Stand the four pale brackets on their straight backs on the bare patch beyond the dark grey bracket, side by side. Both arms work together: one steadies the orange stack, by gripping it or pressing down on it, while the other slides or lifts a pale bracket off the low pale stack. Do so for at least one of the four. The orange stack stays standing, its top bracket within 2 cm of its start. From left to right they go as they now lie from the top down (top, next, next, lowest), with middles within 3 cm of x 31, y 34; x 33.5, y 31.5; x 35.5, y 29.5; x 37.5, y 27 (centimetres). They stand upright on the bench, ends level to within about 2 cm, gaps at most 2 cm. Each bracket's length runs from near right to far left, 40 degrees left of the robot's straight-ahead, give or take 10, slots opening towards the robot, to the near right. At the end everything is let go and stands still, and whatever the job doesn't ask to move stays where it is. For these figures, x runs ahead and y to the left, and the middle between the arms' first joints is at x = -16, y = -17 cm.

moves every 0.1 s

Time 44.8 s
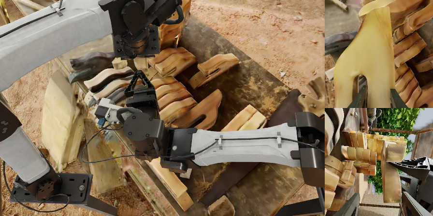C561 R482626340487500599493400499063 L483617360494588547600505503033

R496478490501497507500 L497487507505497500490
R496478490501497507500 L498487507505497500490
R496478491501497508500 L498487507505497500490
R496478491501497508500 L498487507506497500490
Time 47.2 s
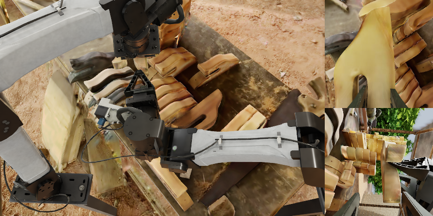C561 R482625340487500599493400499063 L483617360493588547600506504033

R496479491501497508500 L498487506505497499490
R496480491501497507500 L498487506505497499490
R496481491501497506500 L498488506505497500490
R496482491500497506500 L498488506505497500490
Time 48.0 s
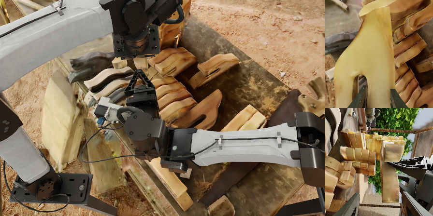C561 R482625340487499599495400499063 L483617360493588547600506504033

R496482491500497505500 L498487506505497500490
R496482491500497505500 L498487507505497499490
R496481491501497506500 L498487507506497499490
R496479491501497508500 L498488507506497500490
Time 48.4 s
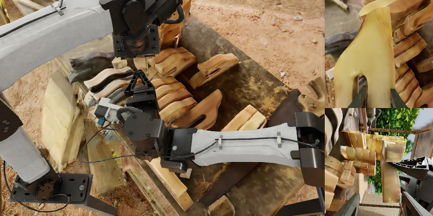C561 R482625340487499599494400499063 L483617360493588547600506504033

R496480491501497507500 L498488506505497500490
R496482491500497506500 L498488506505497500490
R496482491500497505500 L498488507506497499490
R496481491501497506500 L498488507506497499490
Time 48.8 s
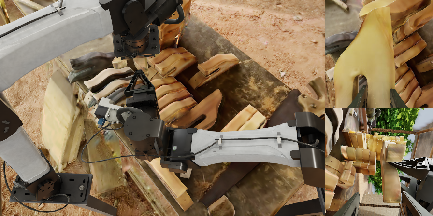C561 R482625340487500599494400499063 L483617360493588547600506504033

R496480491501497507500 L498488506505497500490
R496480491501497507500 L497488506505497500490
R496482491500497505500 L497488506505497500490
R496482491500497505500 L497488506505497500490
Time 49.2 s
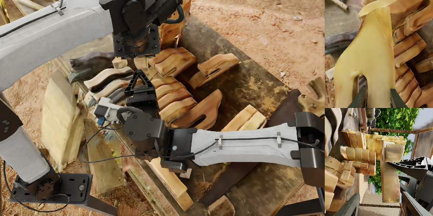C561 R482625340487500599494400499063 L483617360493588547600506504033

R496481491501497506500 L497488506505497500490
R496479491501497508500 L497488506505497500490
R496480491501497507500 L497488506505497500490
R496482491500497506500 L498489505505498500490
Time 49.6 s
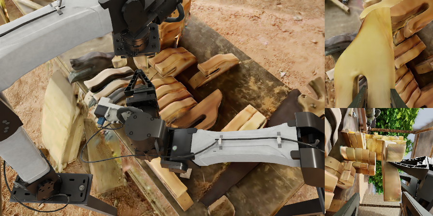C561 R482625340487499599495400499063 L483616361493587549600505505033

R496482491500497506500 L498492504504498500490
R496481491501497506500 L499495502
R496480491501497507500 L500495501
R496480491501497506500 L500496501
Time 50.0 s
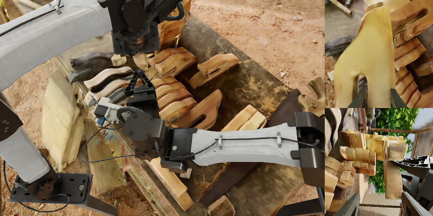C561 R482625340487499599495400499063 L483615361492586550600506507033

R496482491500497505500 L500496501
R496481491500497506500 L500497500
R496481491501497506500 L500497500
R496479491501497507500 L500497500
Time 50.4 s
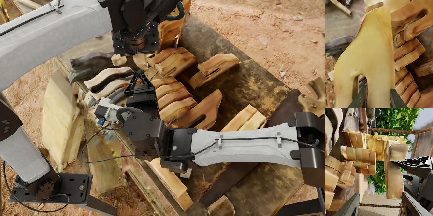C561 R482625340487499599494400499063 L483615361492586551600506507033

R496480491501497507500 L500497500
R496481491501497506500 L500497500
R496481491501497506500 L500497500
R496482491500497505500 L500497500
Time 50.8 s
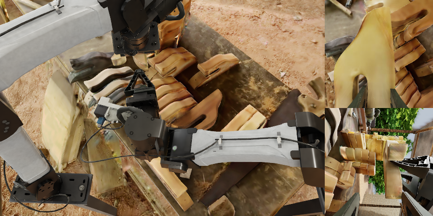C561 R482625340487499599495400498063 L483615361492586551600506507033

R496482491500497505500 L500498500
R496481491501497506500
R496480491501497507500
R496480491501497507500
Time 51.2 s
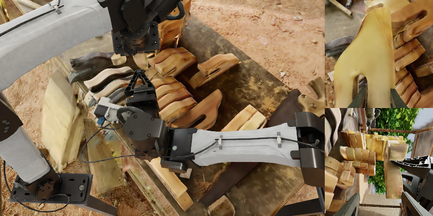C561 R482625340487499599495400498063 L483614361492586551600506507033

R496482491500497506500
R496482491500497506500
R496481491501497506500
R496480491501497507500
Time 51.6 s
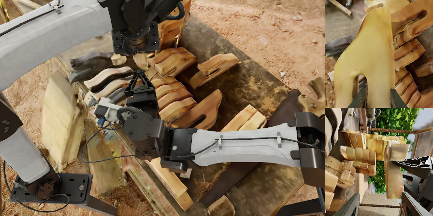C561 R482625340487499599495400499063 L483614361492586551600506507033

R496481491501497506500
R496482491500497505500
R496482491500497505500
R496481491501497506500
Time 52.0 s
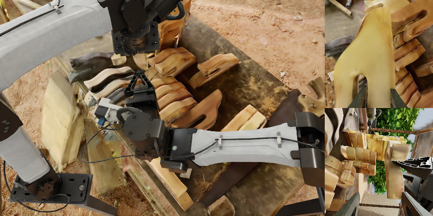C561 R482625340487500599493400499063 L483614361492586551600506507033

R496479491501497508500
R496480491501497507500
R496482491500497506500
R496482491500497506500
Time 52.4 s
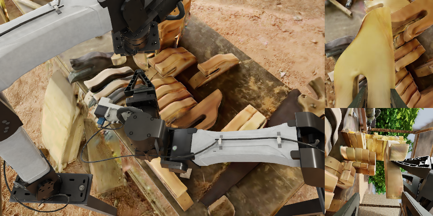C561 R482625340487499599494400499063 L483614361492586551600506507033

R496481491501497506500
R496480491501497507500
R496480491501497506500
R496482491500497505500
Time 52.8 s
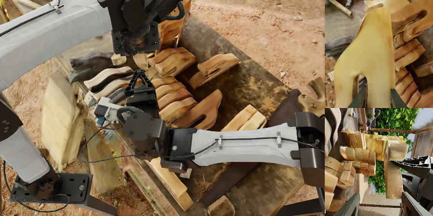C561 R482625340487499599495400499063 L483614361492586551600506507033

R496482491500497505500
R496481491501497506500
R496479491501497508500
R496480491501497507500
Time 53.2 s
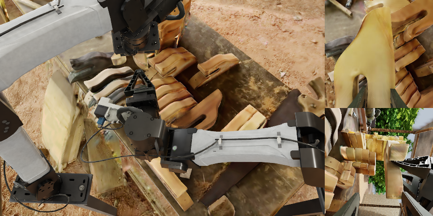C561 R482625340487499599495400499063 L483614361492586551600506507033

R496481491500497506500
R496481491500497506500
R496481491501497506500
R496479491501497508500
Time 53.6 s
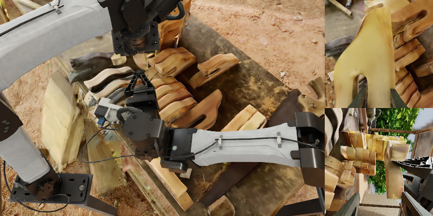C561 R482625340487499599494400499063 L483614361492586551600506507033

R496480491501497507500
R496481491501497506500
R496481491500497506500
R496482491500497505500
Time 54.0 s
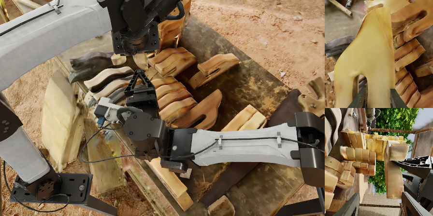C561 R482625340487499599494400499063 L483614361492585551600506507033

R496481491501497506500
R496479491501497507500
R496480491501497507500
R496481491500497506500
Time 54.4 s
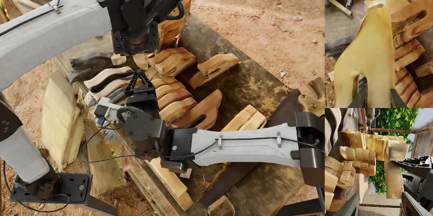C561 R482625340487499599495400499063 L483614361492585551600506507033

R496482491500497505500
R496481491501497506500
R496479491501497507500
R496480491501497507500
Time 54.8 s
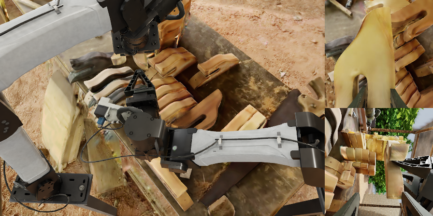C561 R482625340487499599495400499063 L483614361492585551600506507033

R496481491501497506500
R496481491500497506500
R496482491500497505500
R496481491501497506500
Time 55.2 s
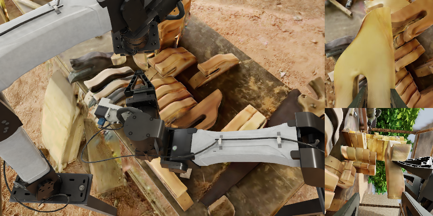C561 R482625340487500599494400499063 L483614361492585551600506507033

R496479491501497507500
R496480491501497506500
R496481491500497505500
R496482491500497505500
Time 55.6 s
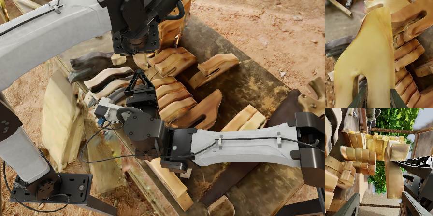C561 R482625340487499599494400499063 L483614361492585551600506507033

R496481491501497507500
R496479491501497508500
R496480491501497507500
R496481491500497506500
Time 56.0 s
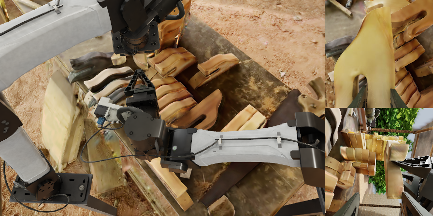C561 R482625340487499599495400499063 L483614361492585551600506507033

R496482491500497506500
R496481491501497506500
R496479491501497507500
R496480491501497506500
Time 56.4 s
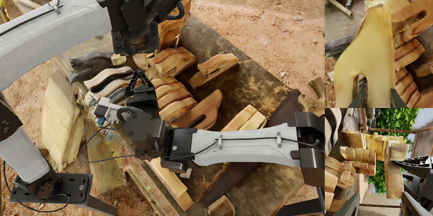C561 R482625340487499599495400499063 L483614361492585551600506507033

R496481491501497506500
R496481491500497506500
R496482491500497505500
R498458484501496511500
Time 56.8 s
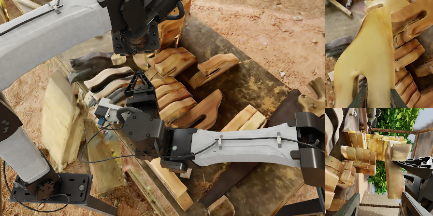C561 R482625340487500599493400499063 L483614361492585551600506507033

R499433477503494519500
R500434480502495518500
R501437482502495515500
R500445483502496513500
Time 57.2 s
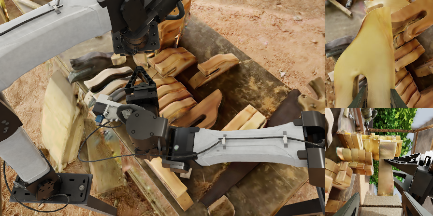C561 R482620339487498599499400498063 L483614361492585551600506507033

R500453485502496512500
R498479492500497506500
R496503498499498500500
R496502498
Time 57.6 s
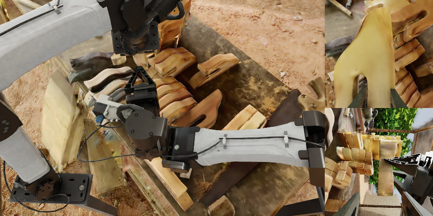C561 R482621339487499599496400498063 L483614361492585551600506507033

R495497494500498503500
R496492494500498504500
R496487494501498505500
R496485494501498506500
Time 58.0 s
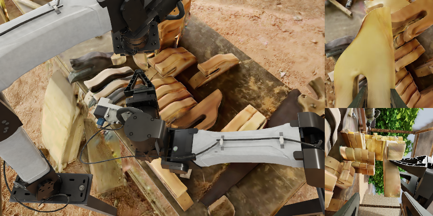C561 R482624339487499599495400499063 L483614361492585551600506507033

R496486494501497506500
R496486494500497505500
R496486494500497505500
R497486494500498505500
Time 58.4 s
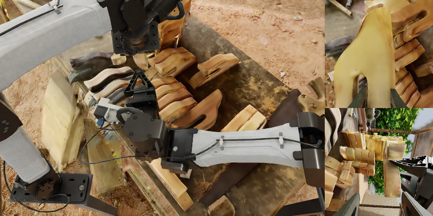C561 R482624339487499599494400499063 L483614361492585551600506507033

R497485494501498506500
R497484494501498506500
R496485494500498506500
R496486494500497505500
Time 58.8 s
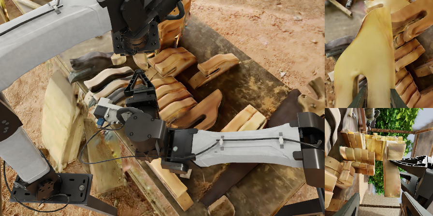C561 R482624339487499599494400499063 L483614361492585551600506507033

R496485494500497506500
R496484494501497507500
R497484494501498507500
R497485494501498506500
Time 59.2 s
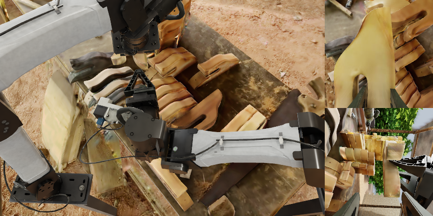C561 R482624339487499599496400498063 L483614361492585551600506507033

R497486494500498505500
R496486494500498504500
R496486494500497505500
R496484494501497507500
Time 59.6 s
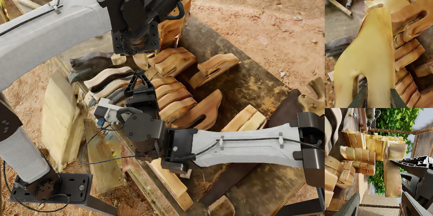C561 R482624339487499599494400499063 L483614361492585551600506507033

R496484494501497507500
R497485494500498506500
R497486494500498504500
R497485494500498505500
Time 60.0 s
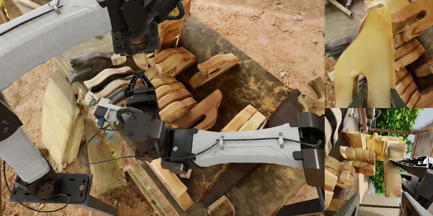C561 R482624339487499599494400499063 L483614361492585551600506507033

R496484494501498507500
R496484494501497507500
R496484494501497506500 L500503495
R496485494500497505500 L500506491
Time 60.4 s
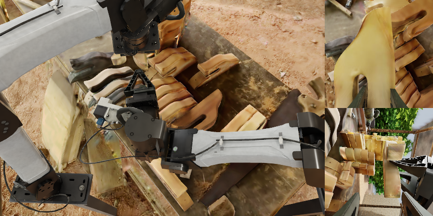C561 R482624339487499599495400498063 L483614361492585551600505506033

R497486494500498505487 L499512483
R497485494500498505487 L499517478
R497484494501498506494 L498517479
R496483494501498507500 L498514484
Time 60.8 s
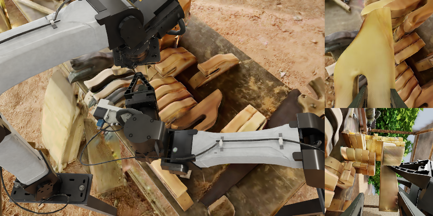C561 R481624339486499599495400499050 L483617354493585552600505505033

R497484495501498506500 L497512488
R498485495500498505500 L498508495
R498485496500498505460 L498505500
R498484496500498506460 L498504500
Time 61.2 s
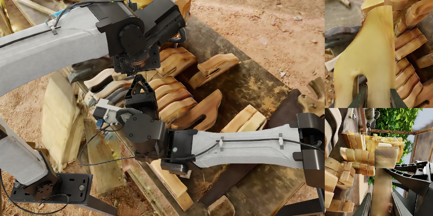C561 R481624338486499599495400498030 L483619352493586551600505506033

R498485496500498506470 L498503500
R498485496501498505471 L498503501
R498485496501498505471 L498503501
R498486496500498504490 L498503500500499501515
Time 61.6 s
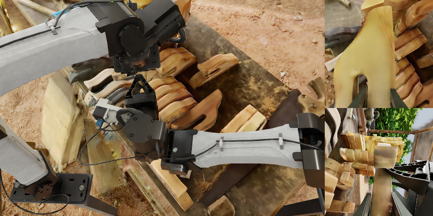C561 R481624338486499599497400498029 L483619352493586551600505506033

R498486496500498504490 L498503501500499501515
R498485496500498504490 L498504501500499501514
R498480496501498507473 L499505500
R498479496501499507473 L499506500
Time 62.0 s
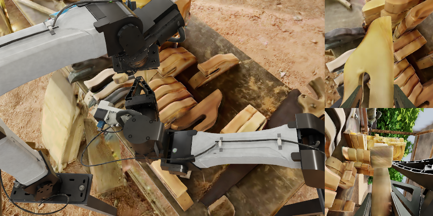C561 R481626338486500599493400499028 L483618352493585552600505506047

R498478496501499507473 L499507499
R498478496501498507490 L500497499
R499477496501498508490 L500487499
R499476496501499508490 L503473503499500499500
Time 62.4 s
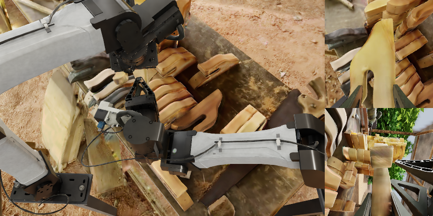C561 R481626338486500599493400499028 L482614352492585552600505506047

R499476496501498508490 L507466508499500496500
R499475496500499514490 L510476513498500494527
R499475496499499520490 L512491517496501494527
R499475496497499541490 L511504517494501496513
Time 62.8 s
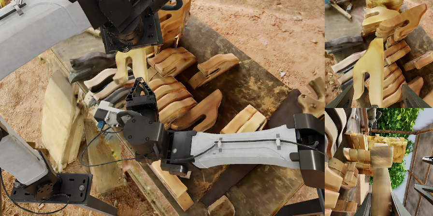C561 R481627338486500599499400500028 L483601355500583556600495507074

R498474496495499560490 L511508515493502496500
R498474496493499575490 L510510510494503498500
R499475496491499582490 L509512507494503500500
R498476496491499586490 L508514505495502501500
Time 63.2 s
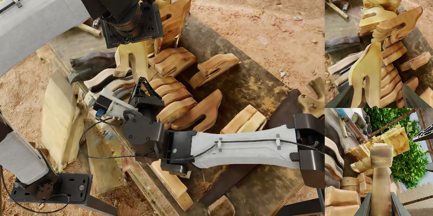C561 R480626338488500599555417507028 L484599357503584555599492507074

R499476496491499588490 L507514505495502501500
R499475496491499582490 L505518506494501503500
R499476496492499576490 L504522507493501505500
R498476496495499556490 L501529510490501508500
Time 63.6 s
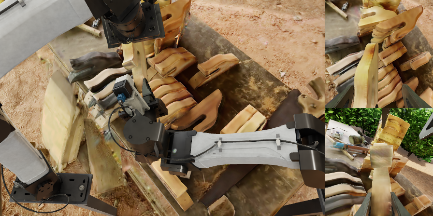C561 R480625338488502599595472512028 L485600357502585553600493507074

R499476496497499539490 L498536512488501510500
R498475496499499525490 L498534511489502509500
R498476496500499517490 L500530509490502508500
R499475496500499513490 L501522505492502506500
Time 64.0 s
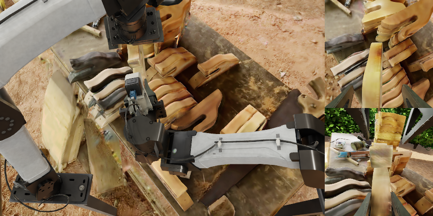C561 R480624338489502599599490512028 L483607360495588548600501507074

R498475496500498511490 L502518504493502504500
R499475496501499511490 L503515504494501503500
R498474496501499510490 L503514504494501502500
R498475496501498509490 L503515504495501502500
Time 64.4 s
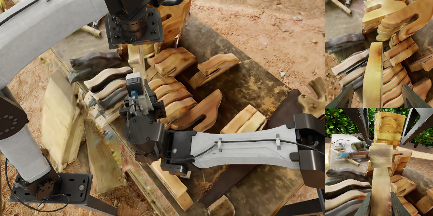C561 R480624338489502599599492512028 L483607360495588547600502507074

R499475496501499509490 L503516504494501502500
R499475496501499509490 L502516503494501502500
R499475496501499509490 L502516503494501502500
R499476496501498508490 L502516503495501502500
R499476496501498509490 L503516504495501502500
R499477496500499507490 L502516503495501502500
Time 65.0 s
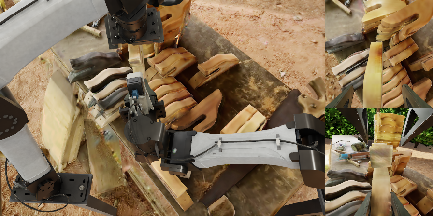C561 R480624338489502599599493512028 L483607360495588547600502507074

R499478496500499507490 L502516503495501503500
R499477496501499507490 L502516503495501502500
R498474496501498508490 L502516504495501502500
R499475496501498507490 L502516503495501503500
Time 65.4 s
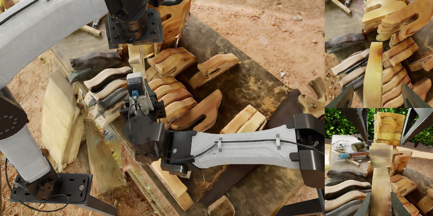C561 R480624338489502599599494512028 L483607360495588547600502507074

R499476496501499507490 L502516503495501503500
R499477496501499506490 L502516503495501502500
R499476496501499506490 L502516504495501502500
R499476496501498506490 L502516503495501502500
R499477496501499506490 L502516503495501502500
R499477496501499506490 L502516503495501502500
R499477496501499506490 L502516503495501502500
R499477496501499506490 L502516503495501502500
R499476496501498506490 L502516503495501503500
